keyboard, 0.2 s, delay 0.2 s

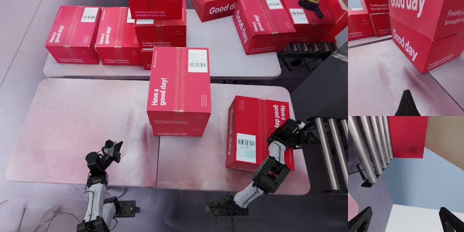R 718 1026 318, 96 15 -24, 14 -99 -5, 94. L -276 1058 331, 47 28 84, 87 -1 -49, 0. Camera 1248, 1 91 42, 100 -1 0

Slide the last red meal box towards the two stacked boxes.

R> a3 s2
